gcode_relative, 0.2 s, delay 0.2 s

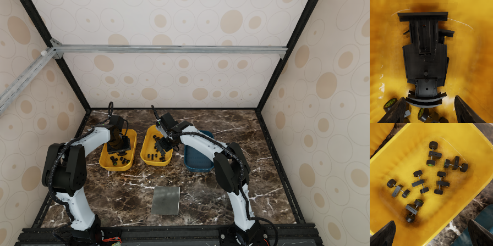R 392 23 103, 34 28 -90, 64 -77 0, 93. L 401 271 44, 25 5 -97, 24 -97 1, 63. Camera -116 -44 866, 65 -2 -76, -2 -100 2

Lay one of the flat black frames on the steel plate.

T2 G91 G1 X0.0 Y0.0 Z0.0 A0.0 B0.0 C0.0 S62.8
